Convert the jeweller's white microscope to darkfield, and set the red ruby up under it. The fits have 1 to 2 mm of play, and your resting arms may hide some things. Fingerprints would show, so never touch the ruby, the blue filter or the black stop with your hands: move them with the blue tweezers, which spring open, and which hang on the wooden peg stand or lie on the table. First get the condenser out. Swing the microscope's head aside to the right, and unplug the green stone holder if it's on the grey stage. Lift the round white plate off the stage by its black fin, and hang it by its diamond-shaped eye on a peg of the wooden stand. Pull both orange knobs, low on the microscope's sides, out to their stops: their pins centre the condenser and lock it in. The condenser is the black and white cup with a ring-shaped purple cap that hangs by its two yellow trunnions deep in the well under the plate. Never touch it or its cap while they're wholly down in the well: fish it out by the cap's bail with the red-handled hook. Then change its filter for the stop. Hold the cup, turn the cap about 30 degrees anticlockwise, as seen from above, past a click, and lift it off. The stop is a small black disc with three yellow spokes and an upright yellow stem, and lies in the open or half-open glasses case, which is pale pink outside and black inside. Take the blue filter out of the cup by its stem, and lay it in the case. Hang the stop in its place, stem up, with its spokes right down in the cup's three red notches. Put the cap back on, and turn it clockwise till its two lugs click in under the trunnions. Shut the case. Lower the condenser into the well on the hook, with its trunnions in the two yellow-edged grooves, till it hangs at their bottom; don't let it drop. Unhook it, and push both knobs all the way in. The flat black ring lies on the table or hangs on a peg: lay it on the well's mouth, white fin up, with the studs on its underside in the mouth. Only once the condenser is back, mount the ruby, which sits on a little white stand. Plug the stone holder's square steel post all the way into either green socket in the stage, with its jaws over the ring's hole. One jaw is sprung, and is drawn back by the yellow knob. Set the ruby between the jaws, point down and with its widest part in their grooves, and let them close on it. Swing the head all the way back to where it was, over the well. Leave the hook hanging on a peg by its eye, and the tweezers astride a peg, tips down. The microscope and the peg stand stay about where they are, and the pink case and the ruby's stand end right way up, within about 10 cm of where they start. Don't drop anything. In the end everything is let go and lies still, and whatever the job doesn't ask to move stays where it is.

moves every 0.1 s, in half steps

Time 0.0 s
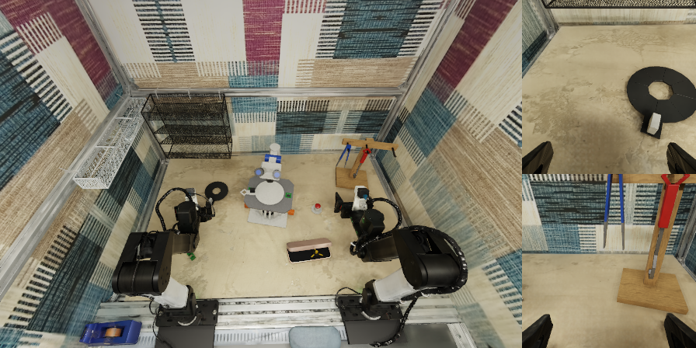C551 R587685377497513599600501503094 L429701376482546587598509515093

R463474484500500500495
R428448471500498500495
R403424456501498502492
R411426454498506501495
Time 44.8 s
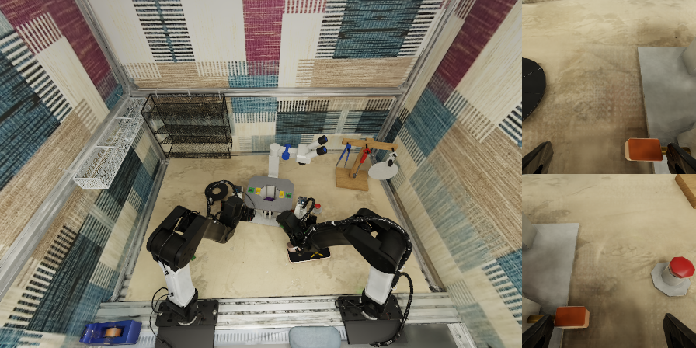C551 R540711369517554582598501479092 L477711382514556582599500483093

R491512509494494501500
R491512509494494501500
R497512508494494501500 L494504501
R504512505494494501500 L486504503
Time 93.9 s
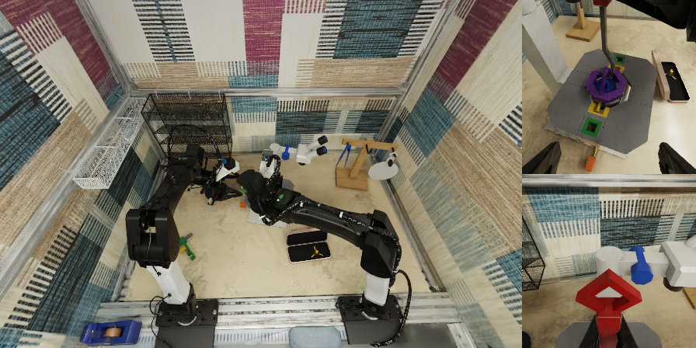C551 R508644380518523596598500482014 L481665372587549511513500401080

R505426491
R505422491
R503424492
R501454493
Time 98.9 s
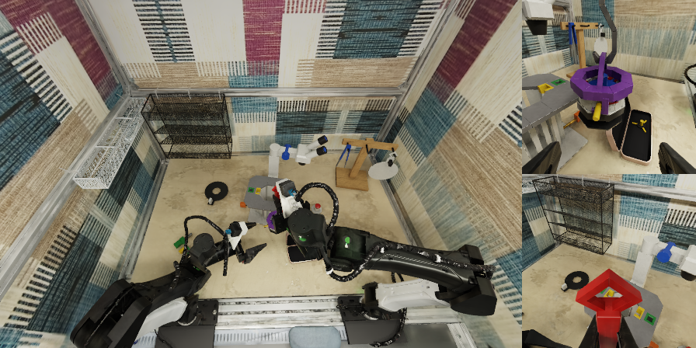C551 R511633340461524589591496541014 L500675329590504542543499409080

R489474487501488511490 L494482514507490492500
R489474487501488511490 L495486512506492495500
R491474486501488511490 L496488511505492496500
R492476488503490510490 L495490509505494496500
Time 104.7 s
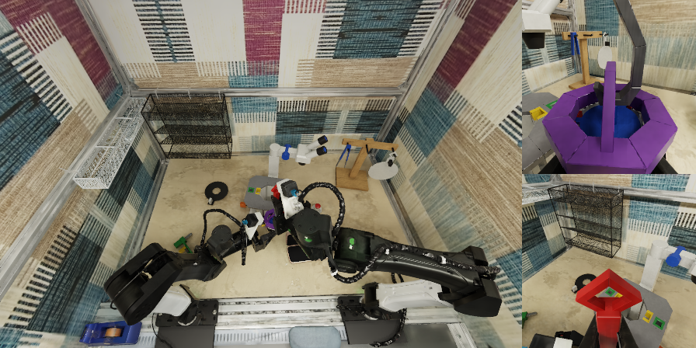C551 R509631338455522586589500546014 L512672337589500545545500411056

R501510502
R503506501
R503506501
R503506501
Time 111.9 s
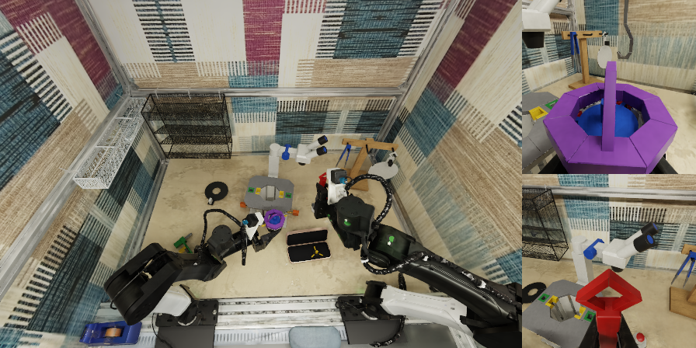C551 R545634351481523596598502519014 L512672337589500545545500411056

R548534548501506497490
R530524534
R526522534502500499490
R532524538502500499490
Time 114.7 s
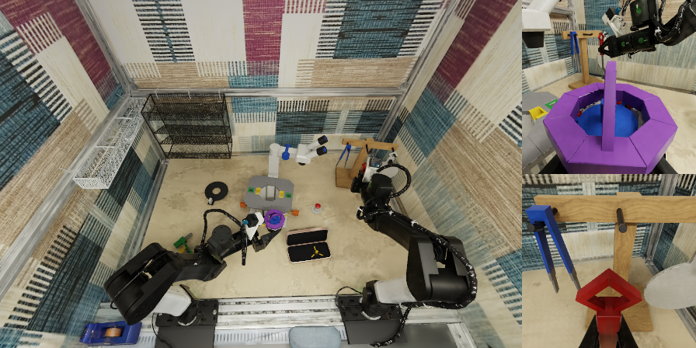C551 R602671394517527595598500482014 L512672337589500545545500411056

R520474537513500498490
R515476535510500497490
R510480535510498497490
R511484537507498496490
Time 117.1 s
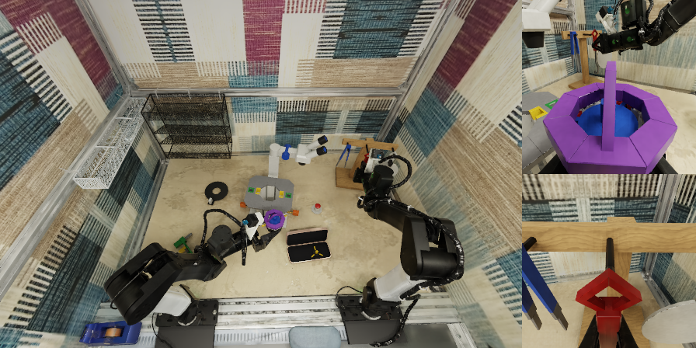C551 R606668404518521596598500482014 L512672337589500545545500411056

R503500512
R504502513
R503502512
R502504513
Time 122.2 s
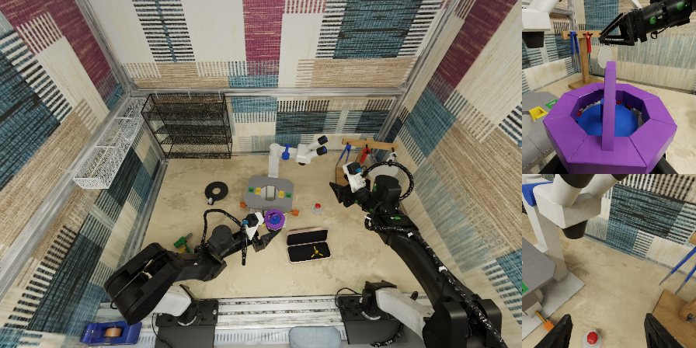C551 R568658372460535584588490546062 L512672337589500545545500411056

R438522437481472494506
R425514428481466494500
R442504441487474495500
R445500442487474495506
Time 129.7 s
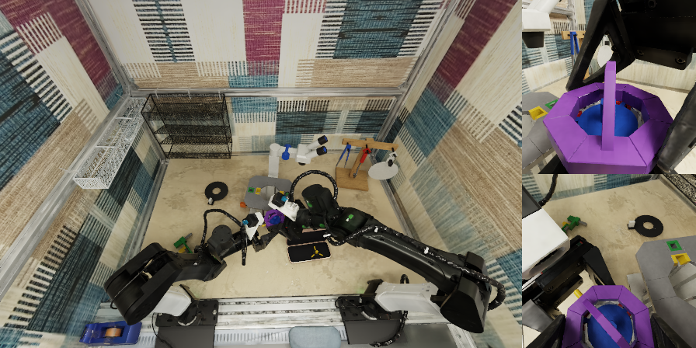C551 R509663337424558530536497593068 L512672337589500545545500411056

hold
hold
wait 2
R502500499500500500495
R502500499500500500495
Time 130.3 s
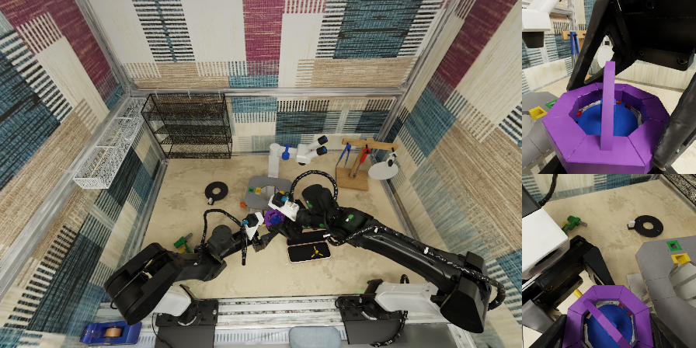C551 R509663337424558530536497593066 L512672337589500545545500411056

hold
R502500499499500498506
hold
R502500499499500498490
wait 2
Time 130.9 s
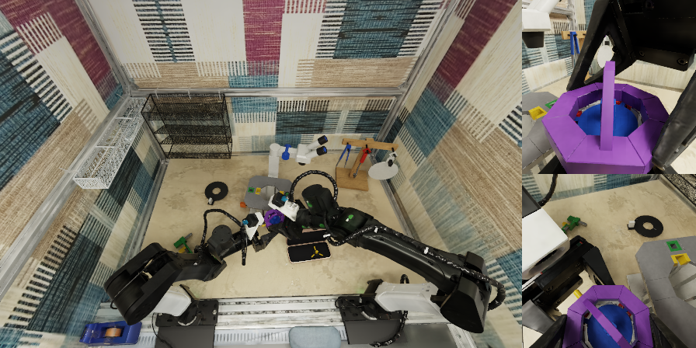C551 R509663337424558530536497593066 L512672337589500545545500411056

hold
hold
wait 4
R500500500500488500490
R500500500500476500490
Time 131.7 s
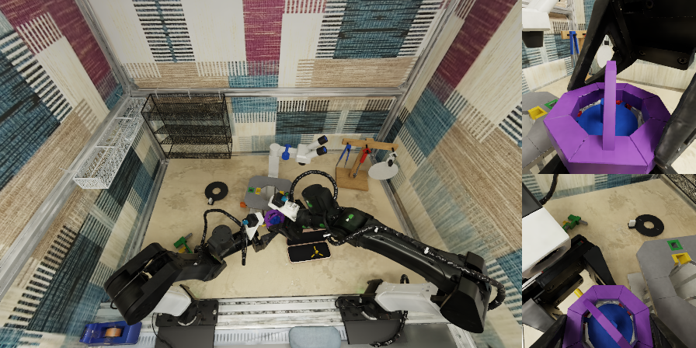C551 R510663337424558529534498594066 L512672337590500545545500410056

R496500497500464500490
R495500494500458500490
R494500492502454499490
R496502491502454499490
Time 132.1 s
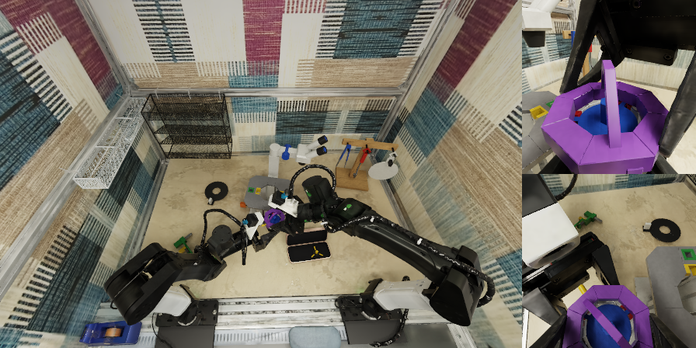C551 R509663337421559515517499598066 L512672338589500545545500411056

R497502490502452499490
R499502489503452501490
R498502487501452502490
R498502487501452502490
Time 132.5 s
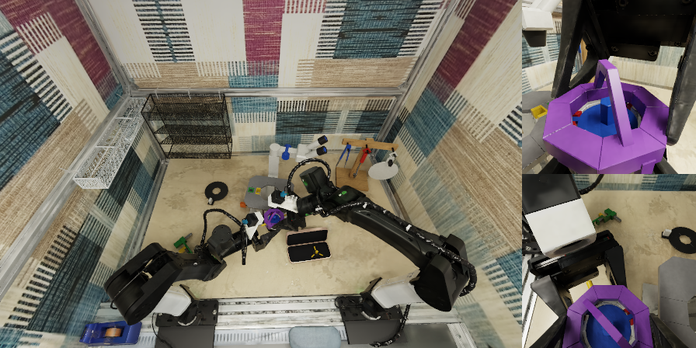C551 R509663337420561498497499600066 L512672338589500546546499411056

R500502487501464502490
R501502488502476504490
R501502488502486504490
R500502491500490504490
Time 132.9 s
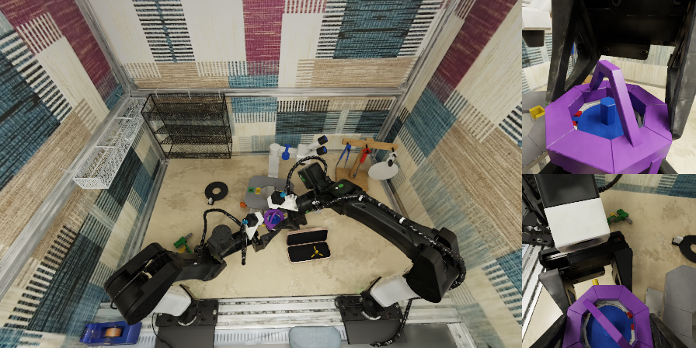C551 R509663337421561491486497599066 L512672337589500545545499411056

R499502494497494504490
R499502494497494504490
R500502496497496504490
R500502496
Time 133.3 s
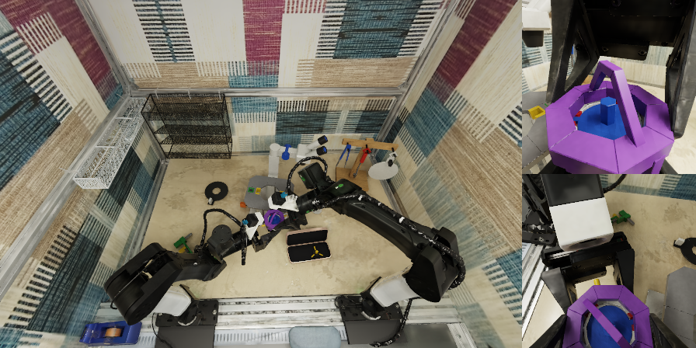C551 R509663336421560489484497599066 L512672337590500544544500410056

hold
hold
hold
hold
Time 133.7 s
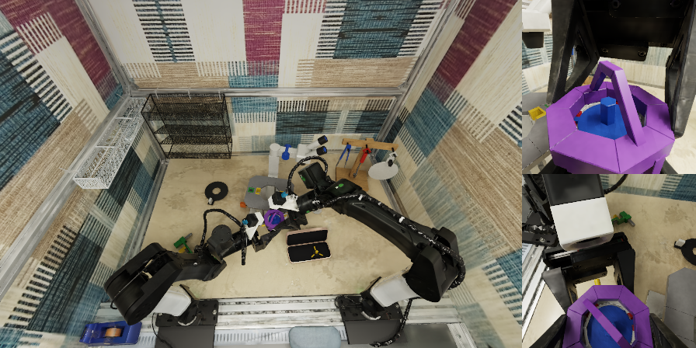C551 R509663336420559489484497599066 L512672337590500544544500410056

hold
hold
hold
hold
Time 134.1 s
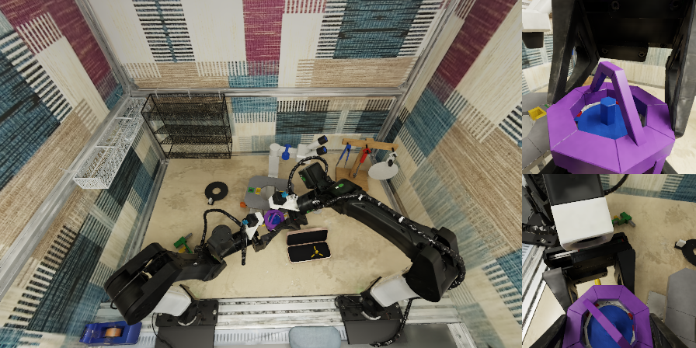C551 R509663336420559488484498599066 L512672337590500544544500410056

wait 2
R500496500
R500490500
R500484500
R501480502
R501472502
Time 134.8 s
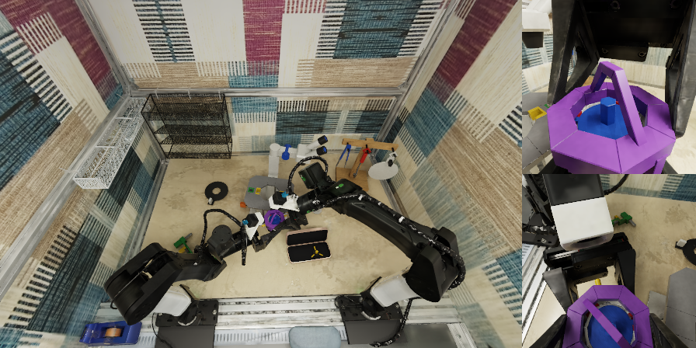C551 R509663336420559488484498599066 L512672337590500544544500410056

R499468503
R499460503
R497454504 L498504501
R497446504 L498504501
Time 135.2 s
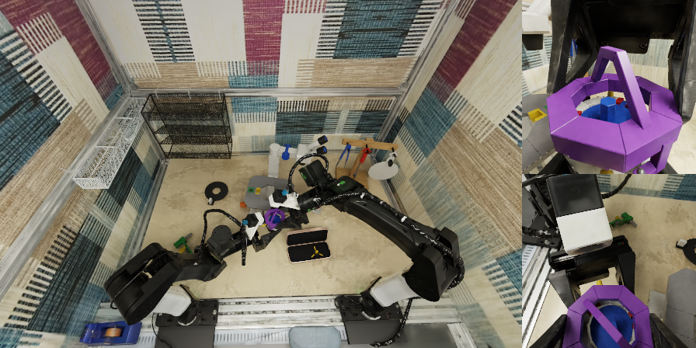C551 R510660336421560487484499599066 L512672337590499544544500410056

R498444505 L498504501
R497456504 L498504501
R497470504 L500504500
R499480503 L500504500
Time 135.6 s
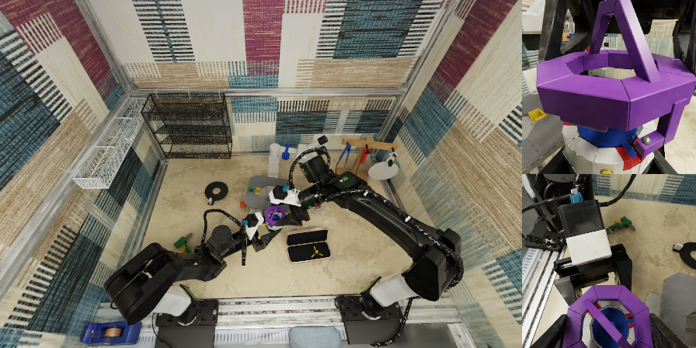C551 R510656336421560487484500599066 L512672337590499544544500410056

R497480504 L500504500
R496478506 L500504500
R496478506506500504490
R496480506506500504490
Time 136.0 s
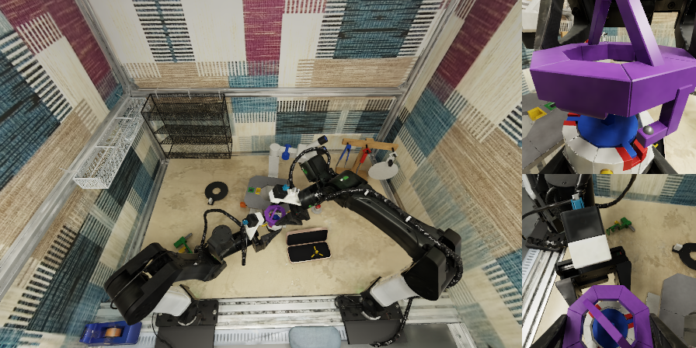C551 R510655336420559488484499599066 L512672337590500544544500410056

R497488504
R499494503
hold
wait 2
R518472527500512500490
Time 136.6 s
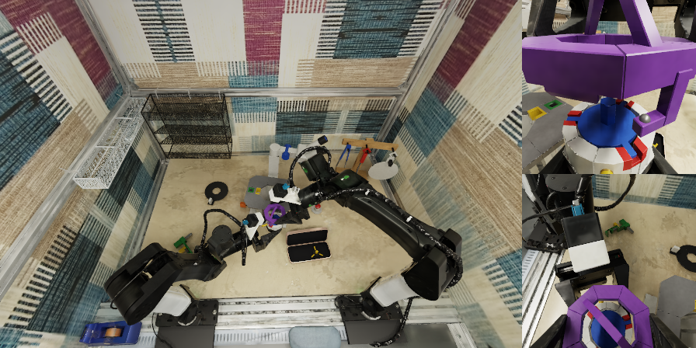C551 R509654336420559488484498599066 L512672337590500544544500410056

R536448551500524500490
R548436566500532500490
R553448563496534497490
R559488547491532495490
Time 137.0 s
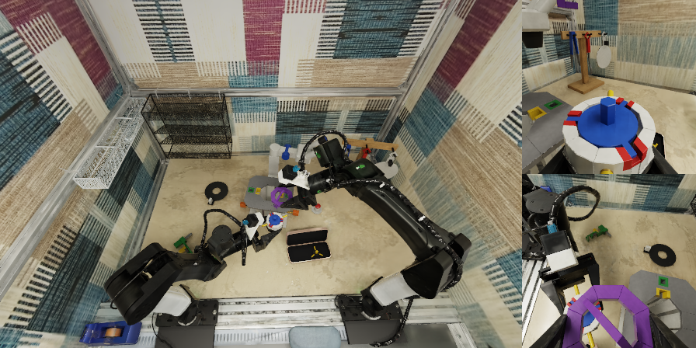C551 R515642346418557501498494600066 L512672337590500544544500410056

R563516538491532495490
R571542532491532495490
R577552525496532497490
R571546523502530499490
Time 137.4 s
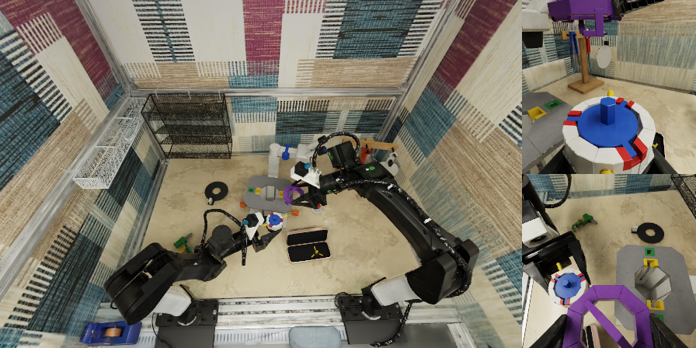C551 R526649351420559510514501599066 L512672337590500544544500410056

R570542526504530500490
R569542531507530501490
R571548532507532501490
R552532524507524501490
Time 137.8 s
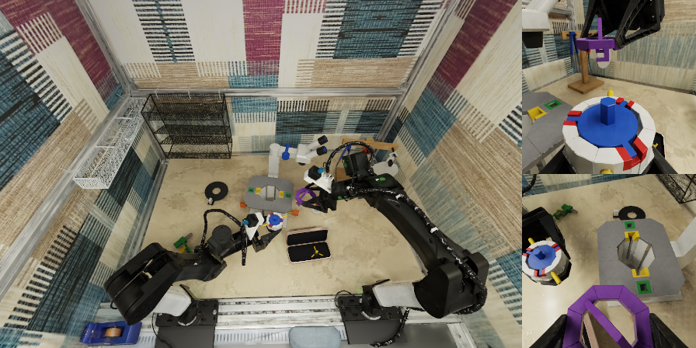C551 R537657354423560522528502596066 L512672337590500544544500410056

R550530525507524501490
R556532528507524501490
R571548528507530501490
R555536522504524500490
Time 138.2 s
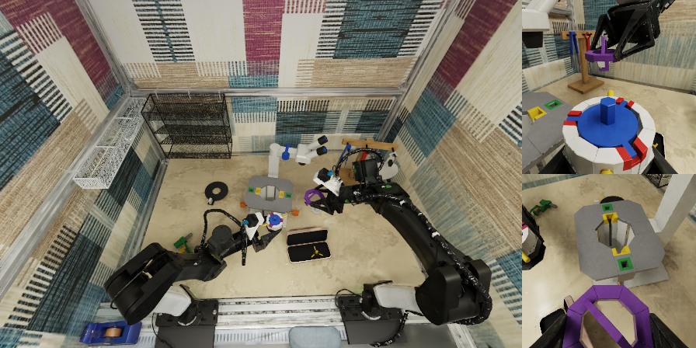C551 R546664358426560532540502592066 L512672337590500544544500410056

R552534519506522499490
R556534524509524500490
R570548524507528501490
R571558519504530500490
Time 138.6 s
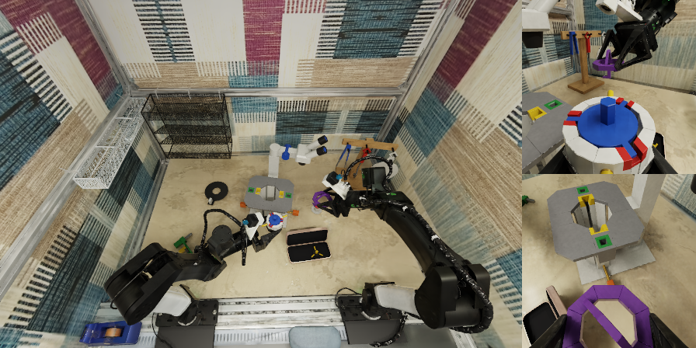C551 R555671360430559540551502586066 L512672337590500544544500410056

R567558514506528499490
R563556510508528498490
R562558503511528499490
R560562500511526499490
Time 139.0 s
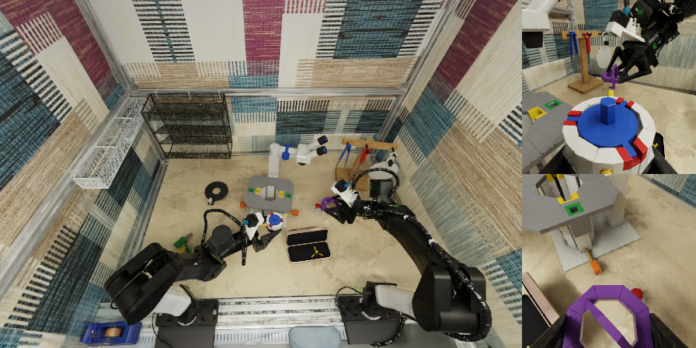C551 R565682360436560549562502578066 L512672337590500544544500410056

R558564496510526497490
R541542502510520497490
R541540502510520497490
R547544500512522497490
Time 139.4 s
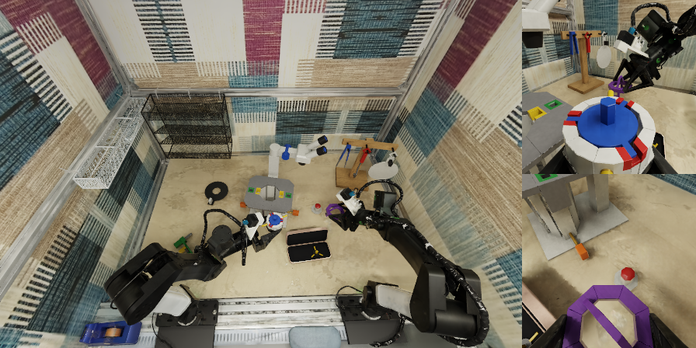C551 R571690359442559556570502572066 L512672337590500544544500410056

R557560494508524498490
R560568491508526498490
R557566494510524497490
R545556496508520498490
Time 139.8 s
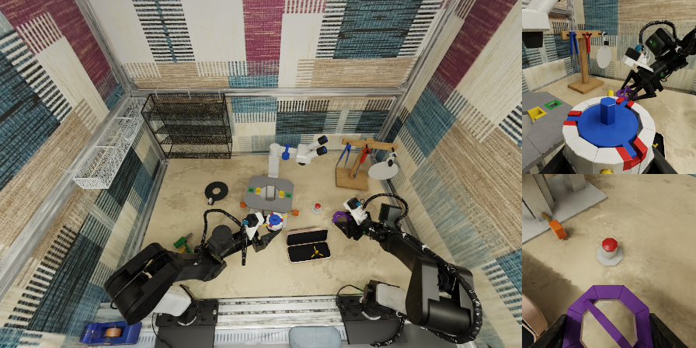C551 R580702356449559562578502562066 L512672337590500544544500410056

R535548499508516498490
R529538504510512497490
R525536501507510496490
R518534500505508497490
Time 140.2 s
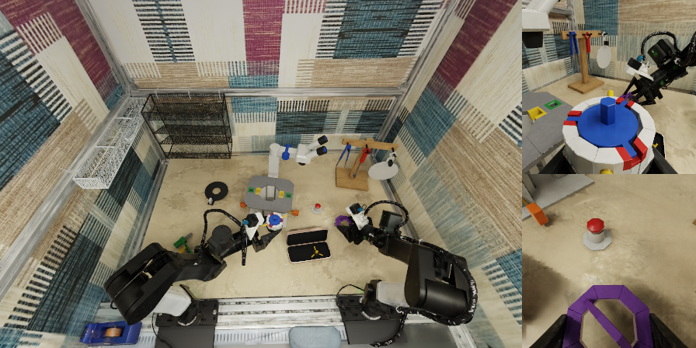C551 R584708356453559566582501558066 L512672337590500544544500410056

R512528501507506496490
R506526499505504497490
R507522496504504498490
R506520499504504498490
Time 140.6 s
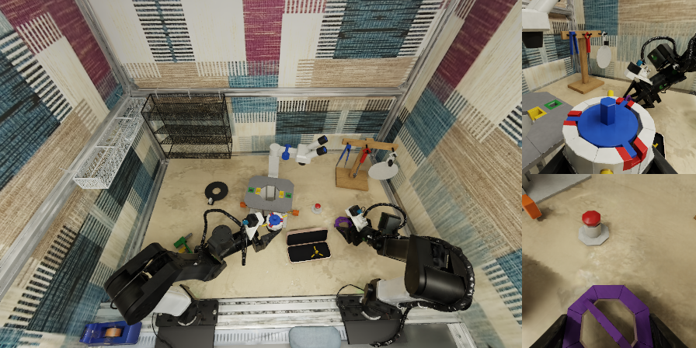C551 R584712357453558567582500557066 L512672337590500544544500410056

R507520496
R505520493
R503520492
R504520494
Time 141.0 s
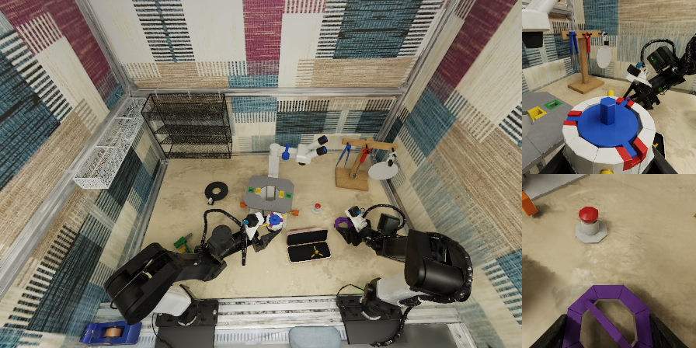C551 R585714357453557567582499557066 L512672337590500544544500410056

R503518492
R503512492
R503508492502504499522
R503508492500504500522
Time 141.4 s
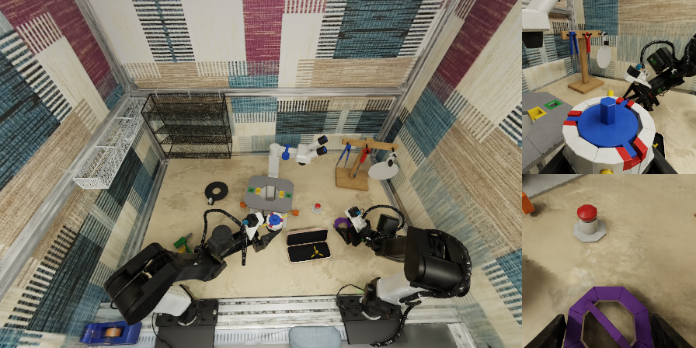C551 R585714357454557568582498557078 L512672337590500544544500410056

R504510489500504500515
R503512488
R502510490
R502506495
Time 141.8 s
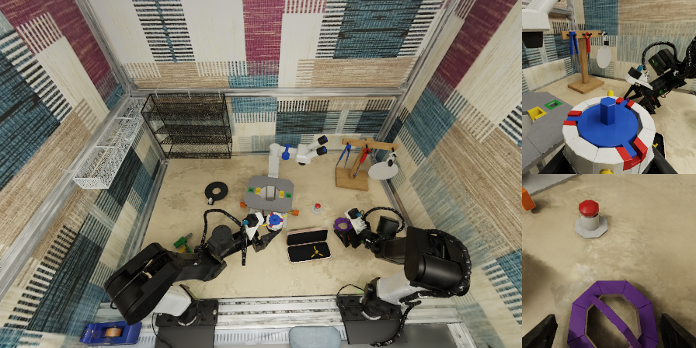C551 R585715356454557568582499557086 L512672337590500544544500410056

hold
hold
hold
hold
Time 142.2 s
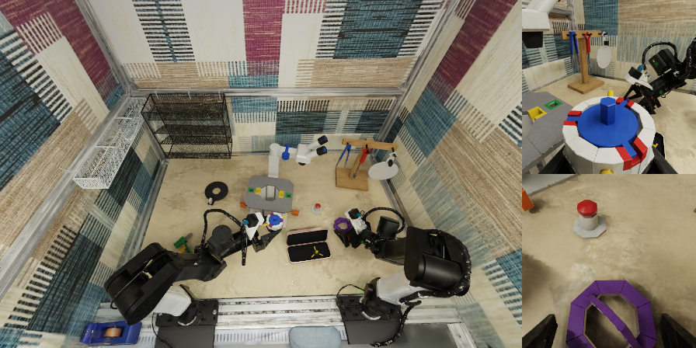C551 R585715356455557569583498556086 L512672337590500544544500410056

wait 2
R509490487
R518478473
R521462461
R513454454501492502500
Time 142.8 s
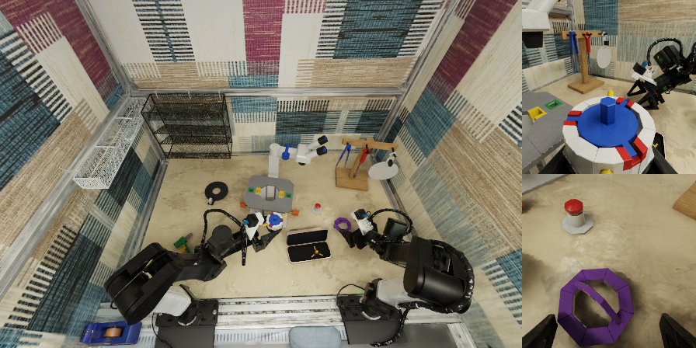C551 R591712354460557572586496551086 L512672337590500544544500410056

R500454455497490504500
R494452461495490507500
R486438494495496507500
R484430521495506507500
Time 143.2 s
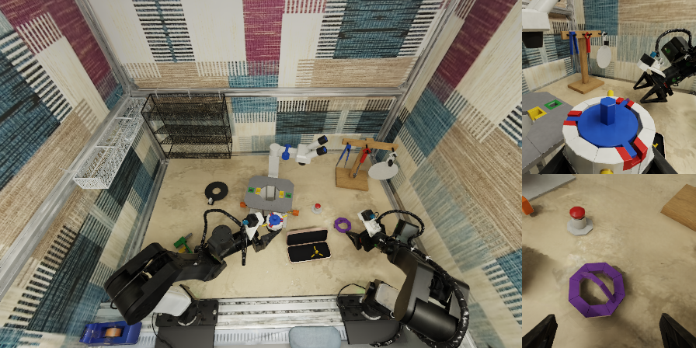C551 R593704350461557572586495550086 L512672337590500544544500410056

R480420554493518508492
R486416576488532508491
R494410592487544506489
R503404601488552503494
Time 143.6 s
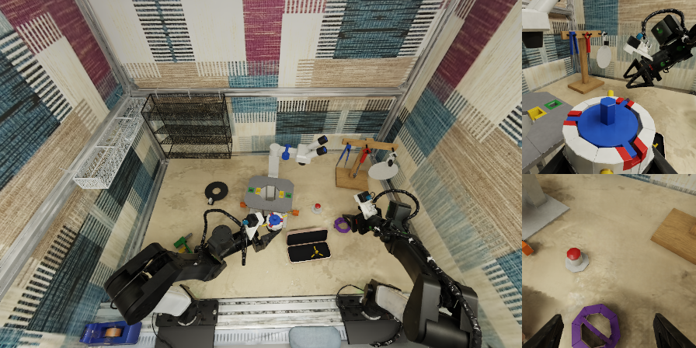C551 R588691362466559574591498543074 L512672337590500544544500410056

R507408601488556503491
R511412599486560503494
R512412599487560502491
R512408597489560501494
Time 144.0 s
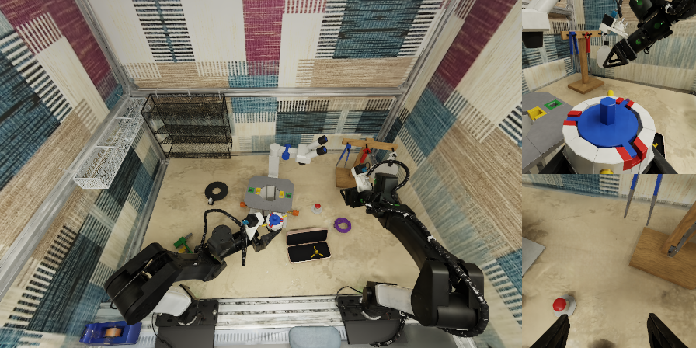C551 R586677380484563576598501520064 L512672337590500544544500410056

R512408592489558501491
R511408590491556500494
R509408587490556498491
R507410583488556499493
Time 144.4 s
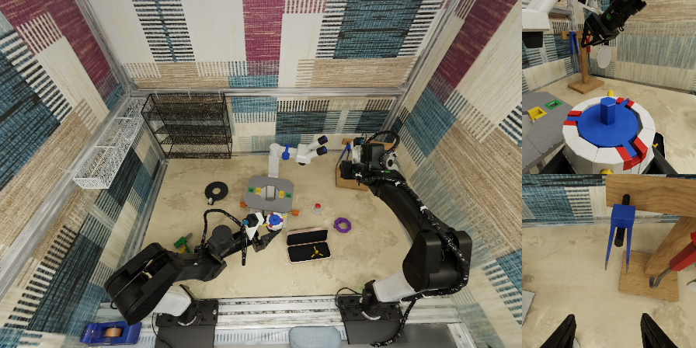C551 R585663397502566575600502496053 L512672337590500544544500410056

R510438548490542498500
R514468511492528497500
R515494481492516497500
R511490486496508495500
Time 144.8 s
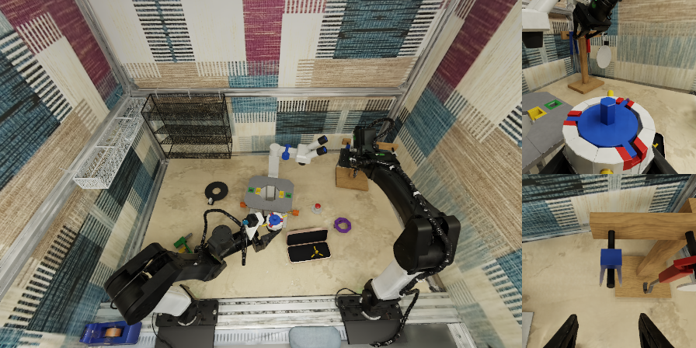C551 R586660402511570571599502483051 L512672337590500544544500410056

R504482494503504496500
R504478498505504496500
R500476500505502497500
R498476501
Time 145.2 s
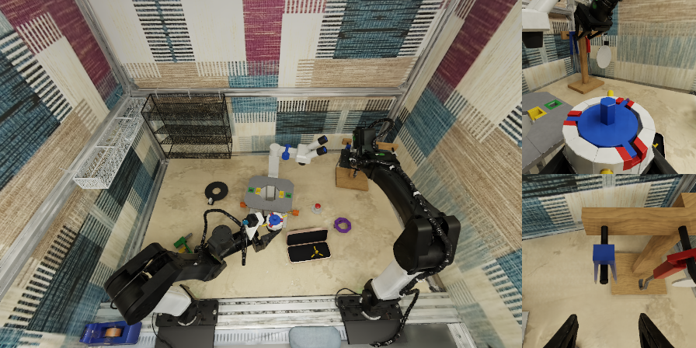C551 R587660401514570570598500481051 L512672337590500544544500410056

R496478502
R496484502
R497490499
R499492498
R500492500
R500492500
R500492500
R499494498
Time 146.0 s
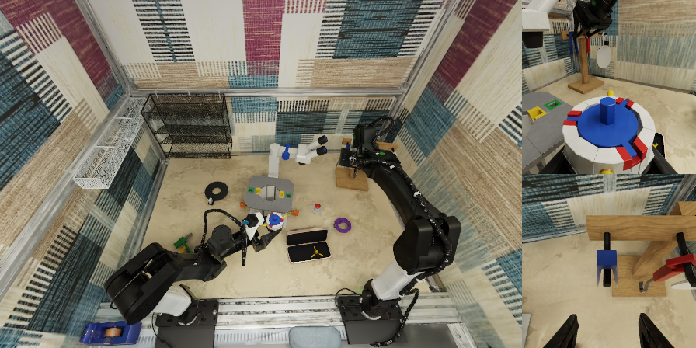C551 R587658401514569571598500481051 L512672337590500544544500410056

R500496500
R500498500
hold
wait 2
R502520517486500503500
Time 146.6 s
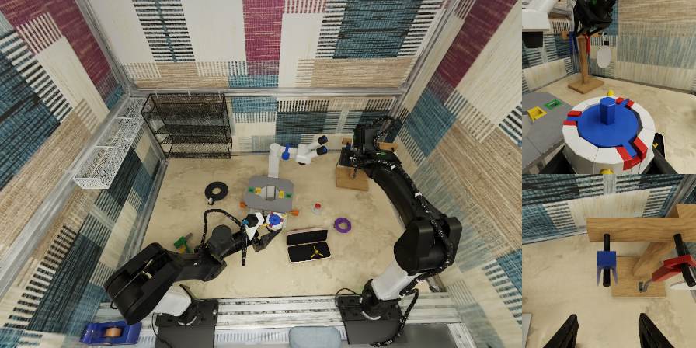C551 R587657401514569571598500481051 L512672337590500544544500410056

R504538531474500506500
R504560545463500507500
R507594537453498508500
R506598513454500507500
